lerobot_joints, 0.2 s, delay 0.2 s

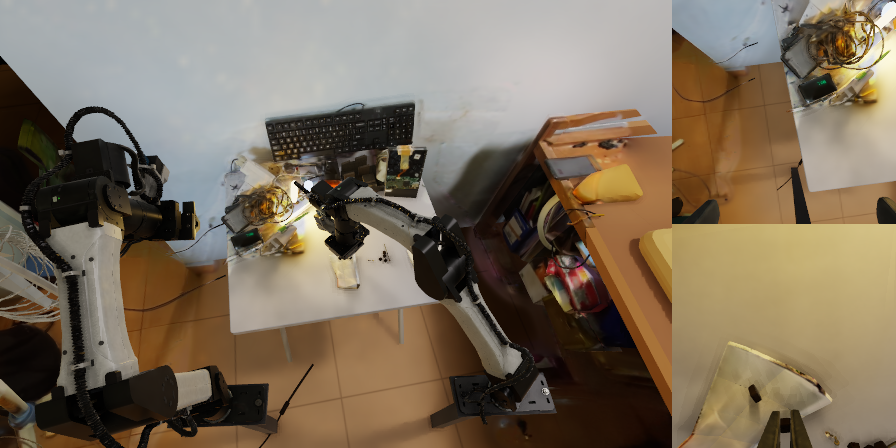R joints 42 142 127 -77 0 0, 350 8 28, -2 -3 -100, 68 -74 1, 7. L joints 13 77 98 -84 7 11, 275 355 301, 47 -1 -88, 1 -100 2, 94. Camera -106 37 848, 56 0 -83, -3 -100 -2
{"right_j1.pos": 42.5, "right_j2.pos": 142.3, "right_j3.pos": 127.1, "right_j4.pos": -76.9, "right_j5.pos": 0.5, "right_j6.pos": 0.0, "right_grip.pos": 7, "left_j1.pos": 13.4, "left_j2.pos": 77.1, "left_j3.pos": 97.7, "left_j4.pos": -83.8, "left_j5.pos": 7.0, "left_j6.pos": 11.2, "left_grip.pos": 100}

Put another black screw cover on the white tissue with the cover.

{"right_j1.pos": 42.9, "right_j2.pos": 141.9, "right_j3.pos": 126.1, "right_j4.pos": -74.6, "right_j5.pos": 0.3, "right_j6.pos": 0.4, "right_grip.pos": 4, "left_j1.pos": 13.4, "left_j2.pos": 77.1, "left_j3.pos": 97.7, "left_j4.pos": -83.8, "left_j5.pos": 7.0, "left_j6.pos": 11.2, "left_grip.pos": 100}
